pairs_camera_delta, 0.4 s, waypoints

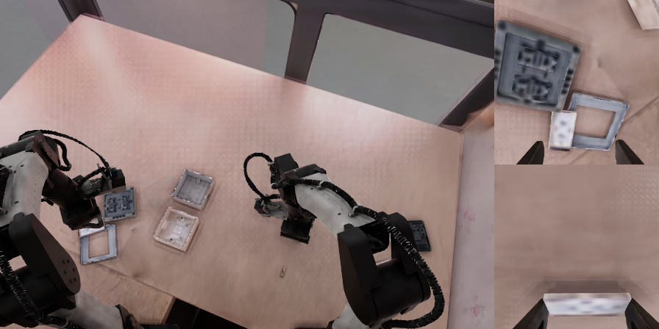R 139 163 844, 17 52 84, 35 -83 44, 63. L -360 119 776, 17 53 83, 51 68 -54, 57. Camera 839, 2 -46 -89

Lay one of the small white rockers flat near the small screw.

R: position x=+0 y=+4 z=+0 rotation rx=-0.3 ry=+0.4 rz=-0.1 grip=-15 | L: position x=-56 y=+4 z=+10 rotation rx=-1.3 ry=+7.4 rz=+6.7 grip=+1
